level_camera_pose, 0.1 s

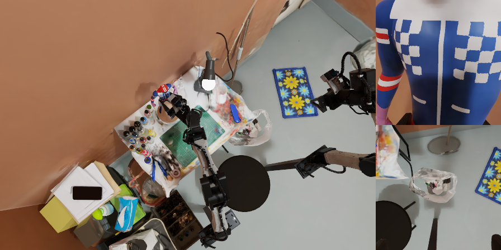R 571 870 346, -26 88 39, 85 1 53, 94. L -104 919 359, -73 -6 68, 68 -4 73, 51. Camera 1185, 0 97 24, 100 0 0
R643717336474588539585501553094 L474730340427494568568496573051

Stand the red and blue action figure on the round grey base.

L473738341427498568568498573010
